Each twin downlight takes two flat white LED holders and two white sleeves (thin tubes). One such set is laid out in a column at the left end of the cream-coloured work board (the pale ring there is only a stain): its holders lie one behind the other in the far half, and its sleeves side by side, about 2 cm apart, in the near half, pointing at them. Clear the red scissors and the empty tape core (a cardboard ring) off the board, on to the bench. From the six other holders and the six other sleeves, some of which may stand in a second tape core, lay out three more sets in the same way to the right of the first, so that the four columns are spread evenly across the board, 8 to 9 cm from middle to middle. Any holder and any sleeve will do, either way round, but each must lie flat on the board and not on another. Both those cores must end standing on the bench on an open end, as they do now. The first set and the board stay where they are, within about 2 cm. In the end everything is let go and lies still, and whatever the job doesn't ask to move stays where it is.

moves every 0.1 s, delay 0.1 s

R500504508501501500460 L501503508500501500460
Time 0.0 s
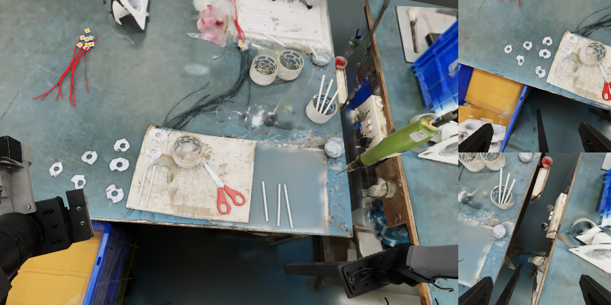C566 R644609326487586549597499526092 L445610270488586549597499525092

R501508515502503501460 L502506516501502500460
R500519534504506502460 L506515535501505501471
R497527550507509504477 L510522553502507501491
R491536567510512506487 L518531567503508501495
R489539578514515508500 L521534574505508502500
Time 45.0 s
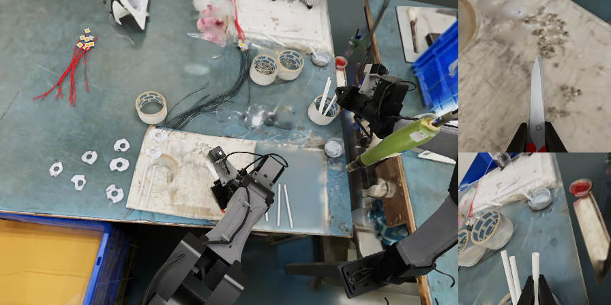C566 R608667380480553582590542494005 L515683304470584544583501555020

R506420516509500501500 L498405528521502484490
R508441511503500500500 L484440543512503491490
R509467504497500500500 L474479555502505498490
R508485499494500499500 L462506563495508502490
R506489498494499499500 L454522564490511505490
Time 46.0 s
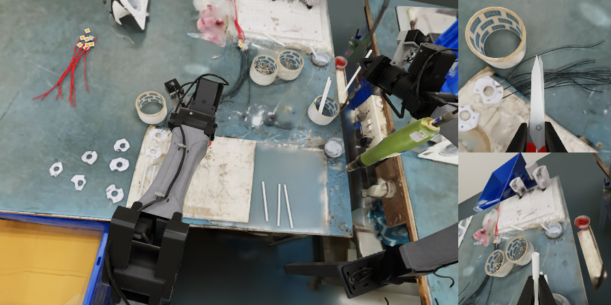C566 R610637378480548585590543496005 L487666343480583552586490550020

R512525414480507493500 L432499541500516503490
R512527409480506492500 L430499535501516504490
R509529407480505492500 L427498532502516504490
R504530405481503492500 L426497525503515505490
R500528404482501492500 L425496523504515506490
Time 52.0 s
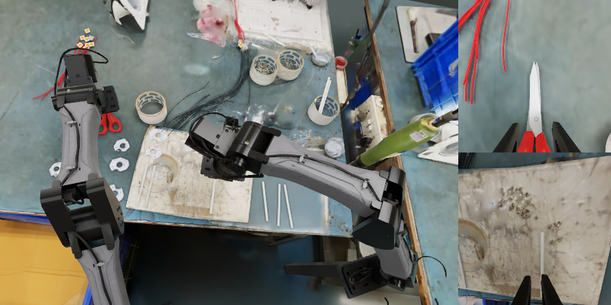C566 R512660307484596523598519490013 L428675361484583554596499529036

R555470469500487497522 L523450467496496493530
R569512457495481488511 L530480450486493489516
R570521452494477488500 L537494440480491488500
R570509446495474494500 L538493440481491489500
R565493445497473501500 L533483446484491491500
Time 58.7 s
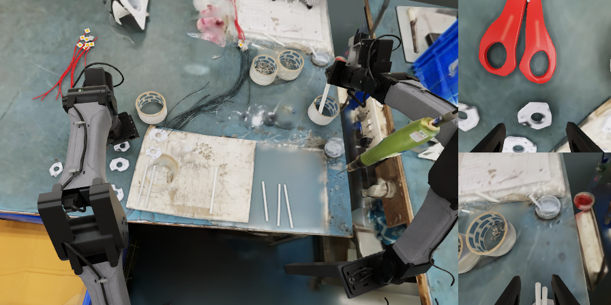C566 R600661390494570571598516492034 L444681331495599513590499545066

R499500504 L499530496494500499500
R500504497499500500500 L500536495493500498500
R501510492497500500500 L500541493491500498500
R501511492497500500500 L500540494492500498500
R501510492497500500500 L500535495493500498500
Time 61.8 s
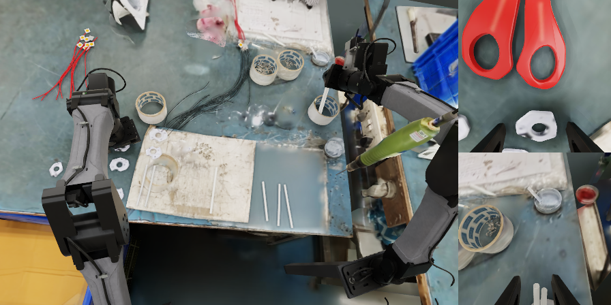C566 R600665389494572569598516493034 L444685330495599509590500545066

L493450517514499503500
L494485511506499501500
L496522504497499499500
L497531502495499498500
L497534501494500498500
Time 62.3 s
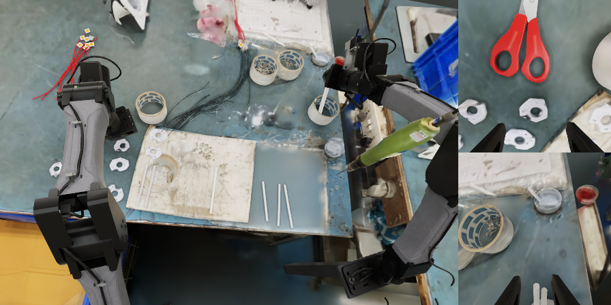C566 R600665389494572569598516493034 L443676332493598517590498545066

L498532498494500498500
L498526498495500499500
L498524499496500499500
L498526498496500499500
R500498500 L498531497494499498500
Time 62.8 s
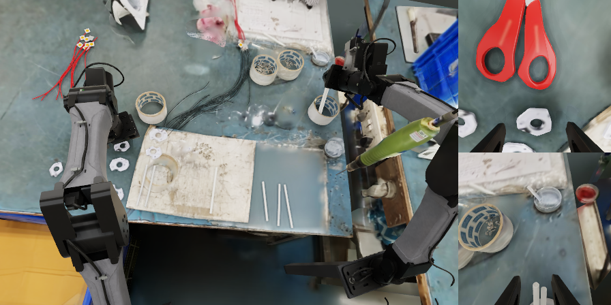C566 R600665389494573569598516492034 L444683332495599513590499545066

R500498500 L498534496494499498500
L498530496494499498500
R500498500 L498522498496499499500
R500498500 L500500500500500500500
R500498500 L500500500
R500498500
R500498500
R500498500 L500508498498500500500
R500498500 L500514497497500499500
R500498500 L501515496497500499500
R500498500 L501517496496500499500
R500498500500500501495 L501517496496500499495
R500498500500501501495 L501517496496500499495
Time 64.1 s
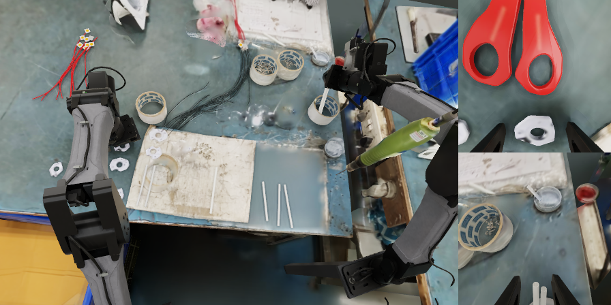C566 R600665389494573568598516492033 L444686331495599510589500545065

R500498500501501500492 L500517496496500499492
R500498500501501500492 L500517496496500499492
R500497501501501501492 L500516496496500499492
R500495502501500501492 L500516496496500499492
R499495502501500501492 L500516496496500499492
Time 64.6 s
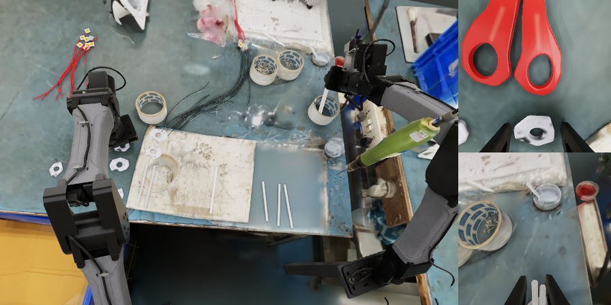C566 R600666388494573568599515492020 L444686331495599510589500545052

R500495502502500501492 L500516496496500499492
R500494502502501501494 L500516496496500499492
R500495502501501501495 L500516496496500499492
R500495502501501501495 L500516495496500499492
R500494502 L500516495496500499492
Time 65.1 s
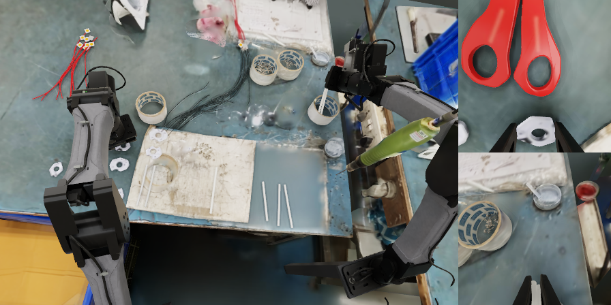C566 R600666388494573568599515492010 L444686331495599510590500545041

R500494502 L500515495496500500495
R500494502502501501506 L500516495496500500495
R500494502 L500516495496500499506
R500494502 L500516495496500499500
R500495502 L500516495496500500500
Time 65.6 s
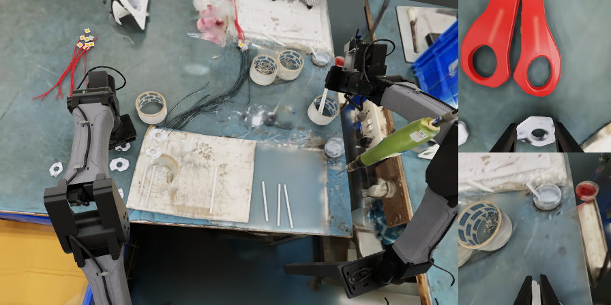C566 R600666388494573568599515492010 L444686331495599510590500545041

R500495502 L500516495497500500500
R500495502 L500515495497500499500
R500494502 L500516495496500499500
R500495502 L500516495496500500500
R500495503 L500516495497500500500
R500495503 L500515495497500500500
R499495503 L500516495496500499500
R500495503 L500516495496500499500
R500495503 L500516495497500500500
R500495503 L500515495497500500500
R500495503 L500516495497500499500
R500495503 L500516494496500499500
R499495503 L500516495496500500500
R500495503 L500516495497500500500
R500495503 L500516495497500500500
R500495503 L500516495497500500500
R499495502 L500516495496500499500
R500495503 L500516495496500499500
R500495502 L500516495497500500500
R500496502 L500516495497500500500
R499496502 L500516495497500500500
R500497502 L500516495497500499500
R500497502 L500516495497500499500
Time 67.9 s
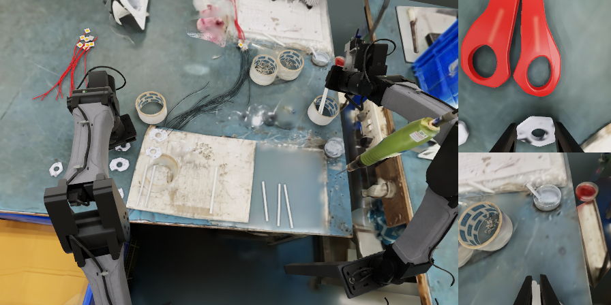C566 R600665388494573568598516492010 L444686331495599510590500545041

R500497502 L500516495497500500500
R500497502501500500514 L499472502506500502500
R500497502501500500508 L497428509516500504500
R500493505502500500500 L506416512518502504500
R500488509503500501500 L515406518521504504500
R500488509503500501500 L539435520514509503500
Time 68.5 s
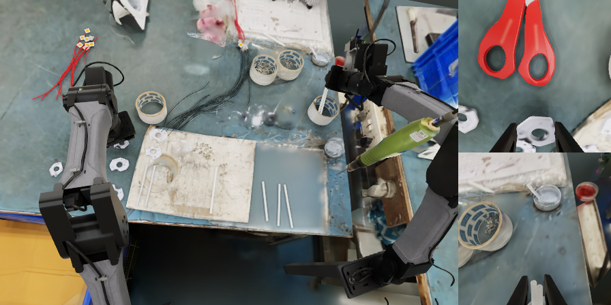C566 R600665388494573568598516492018 L444675332494598518590498544041

R500488508503500501500 L561470520506514501500
R499493505502500500500 L583498515499518500500
R500498502501500500500 L593515510495520499500
R500498503 L584525501492518499500
R501498503 L572525496492516500500
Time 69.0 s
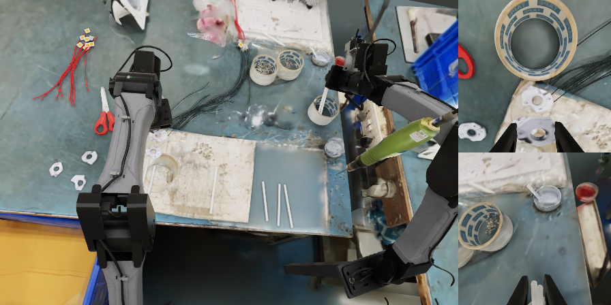C566 R600665388494573568598516492018 L472671338497598521597498524041

R500498503 L548519494493511500500
R500498503 L533515496495507500500
R500498503 L514512497497503500500
R501498503 L503511497497501500500
R501498503 L499510497497500500500
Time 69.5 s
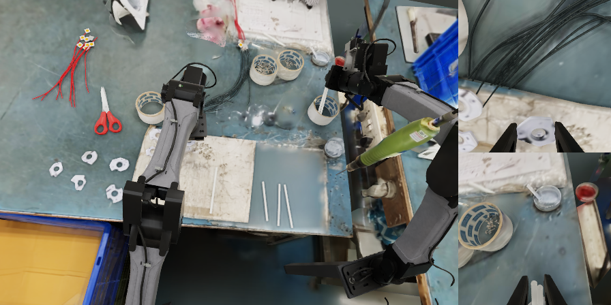C566 R600665388494573568598516492018 L491681336499599511600500510041

R500498503 L498513497496500500500
R500498503 L498516496496500500500
R500498502 L498514497497500500500
R500498503 L498518497496500500500
R500498503 L498523495495500500500
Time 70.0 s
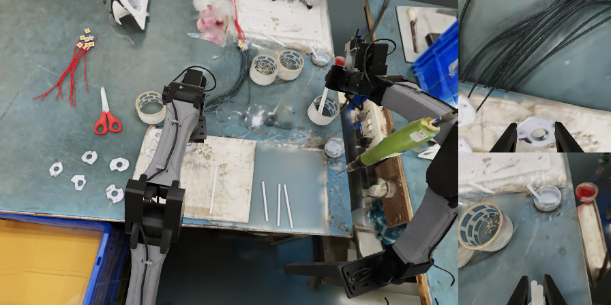C566 R600665388494573568598516492018 L491684335498600508600501510041

R500498503 L498522495495500500500
R500498503 L498522495495500500500
R501498503 L498522495495500500500
R500498503 L498522495495500500500
R500498503 L498522495496500500500
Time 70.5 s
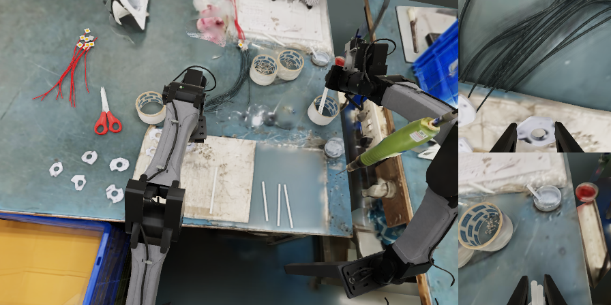C566 R600665388494573568598516492018 L491684335498600508599501510041

R500498502 L498522495496500500500
R500498502 L498522495495500500500
R500498502 L498522495495500500500
R500498502 L498522495495500500500
R500498502 L498522495496500500500
R500498502 L498522495496500500500
R499499502 L498522495495500500500
R500499502 L498522495495500500500
L498522495496500500500
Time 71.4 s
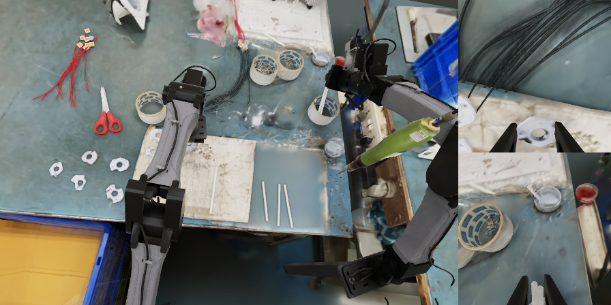C566 R600665388494572569598516492018 L491684335498600508599501510041

R500494504 L499505499499500499514
R499489507502500500500 L499488503503500499513
R499489507 L501460507510500497509
R499494505 L505432511516501496500
R500504499 L495421510518499496500
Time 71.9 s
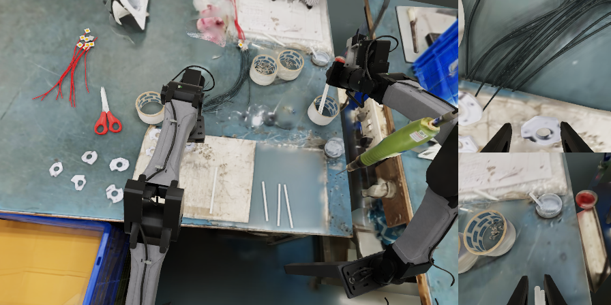C566 R599662390493571571598516493018 L489684335497600508599502511053

R501510496497500500500 L487414511521498496500
R501510496497500500500 L464433499517494497507
R501510496497500500500 L443457491512491498507
R500510495497500499500 L423476480510487499500
R500510496497500499500 L416484474511485499500
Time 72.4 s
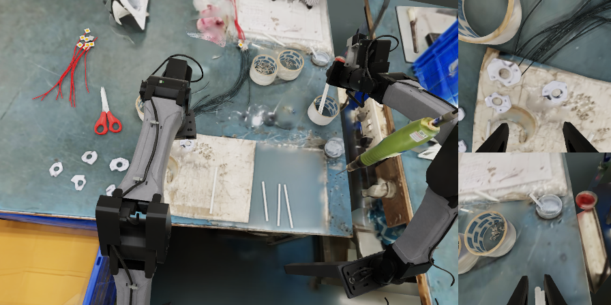C566 R599662390493570571598516493018 L479669329496599515598501518059

R500510496497500499500 L423483462513486500500
R501509496497500500500 L431477459517488501500
R501509496497500500500 L446484462516491502500
R501510496497500500500 L455496466514492502500
R500510496497500499500 L470508477509495501500
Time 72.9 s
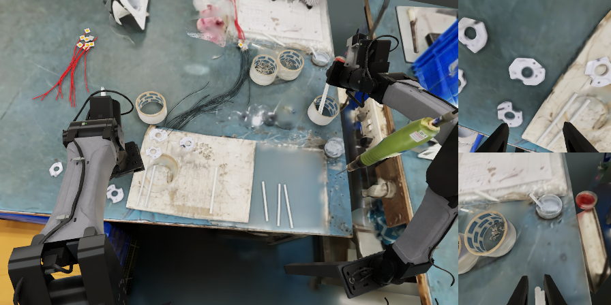C566 R599662390493570571598516493018 L449673302493599511591502541059

R500510496497500499500 L479515484506497501500
R500510496497500499500 L488512498505500500500
R501510496497500500500 L493509505505502500500
R501510496497500500500 L495507508504502500500
R501509496497500500500 L496510506502502499500
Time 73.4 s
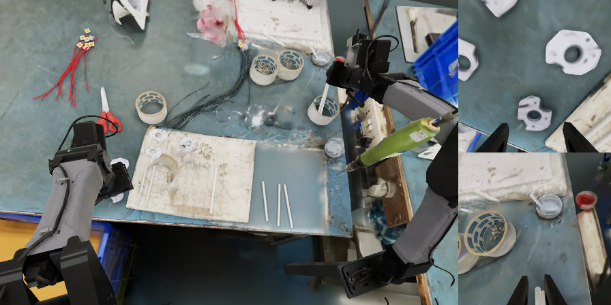C566 R599662390493570571598516493018 L445681296493599508590503544059

R500509496497500499500 L497513502500501499500
R500509496497500499500 L497513501500501499500
R501509496497500499500 L497512502501501499500
R501509496497500500500 L497512501500501499500
R501509496497500500500 L498513500500501498500
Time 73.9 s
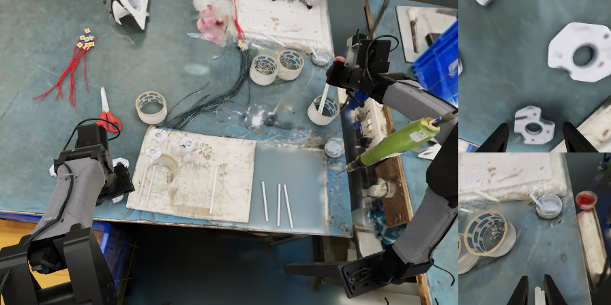C566 R599662390493570571598516493018 L445686295494600504590504544059

R500509496497500500500 L498517499498501498500
R500509496497500499500 L498517499
R500509496497500499500 L498517499
R501509496497500499500 L498517499
R501509496497500500500 L498517499
R501509496497500500500 L498517499
R500509496497500500500 L498517499
R500509496497500499500 L498517499
R500509496497500499500 L498517499
R501509496497500499500 L498517499
R501509496497500500500 L498517499
R501510496497500500500 L498517499
R501509496497500500500 L498517499
R500509496497500499500 L498517499
R500510496497500499500 L498517499
R500509496497500499500 L498517499
R501509496497500500500 L498517499
R501509496497500500500 L498517499
R501510496497500500500 L498517499
R500509496497500499500 L498517499
R500509496497500499500 L498517499
R500509496497500499500 L498517499
R501509496497500500500 L498517499
R501510496497500500500 L498517499
R501509496497500500500 L498517499
R500509496497500500500 L498517499
R500509496497500499500 L496493506506501500500
R500509496497500499500 L494470512513501502500
R500509496497500500500 L492469514514501503500
R501509496497500500500 L490469516514500503500
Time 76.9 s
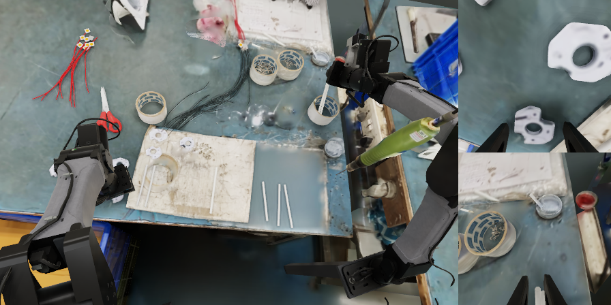C566 R599662390493570571598516493018 L445685295494600504590504544059

R501509496497500500500 L491481513510500502500
R501509496497500500500 L493495508505500500500
R500509496497500499500 L494500507503500500500
R500509496 L494504506502500499500
R500509496497500499500 L495508505501500499500
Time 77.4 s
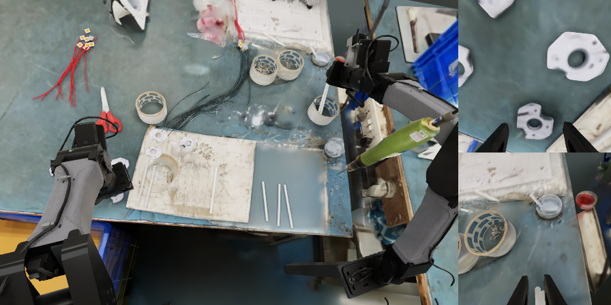C566 R599662390493570571598516493018 L445684296493600506590503544059

R501509496 L495509505501500499500
R501509496 L495507506502501499500
R501509496 L495511504501501499500
R501509496 L496516503499500498500
R501509496 L496520501498500498500
R501509496 L496519500
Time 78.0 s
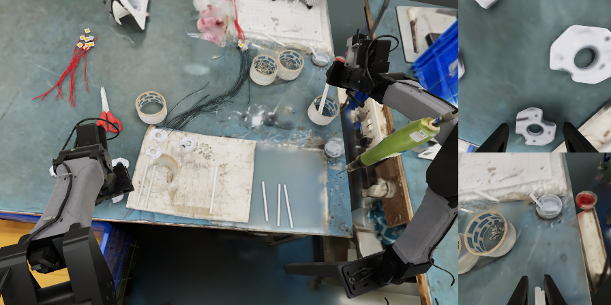C566 R599662390493571571598516493018 L445686295494600503590504544059

R501509496 L496519500
R501508497 L496519501
R500506498 L497519501
R500504499 L496519500
R500504499 L496519500
